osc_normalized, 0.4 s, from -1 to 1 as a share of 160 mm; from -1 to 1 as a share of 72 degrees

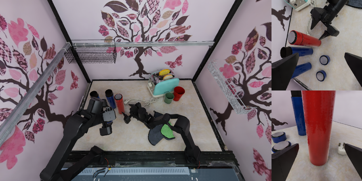R 337 135 95, 60 78 -19, 79 -61 -1, 86. L 188 212 285, 55 -27 -79, -84 -20 -51, 85. Camera -113 51 881, 63 0 -77, -1 -100 -1

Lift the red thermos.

[0.049, 0.122, -0.046, 0.000, 0.000, 0.000, -1.00, 0.000, -0.001, 0.002, 0.000, 0.000, 0.000, -1.00]
